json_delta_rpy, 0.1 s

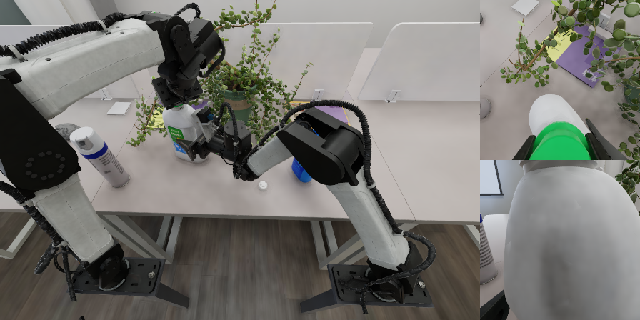R 384 186 121, 46 89 5, 89 -46 1, 94. L 389 202 239, 53 43 -73, 62 -79 -1, 44. Camera -86 2 548, 64 3 -77, 3 -100 -1

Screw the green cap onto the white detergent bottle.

{"right": {"rotation": {"roll": -0.2, "pitch": 0.1, "yaw": -0.2}, "grip": 0.57}, "left": {"position": {"x": 0.0, "y": 0.0, "z": 0.3}, "grip": 0.36}}
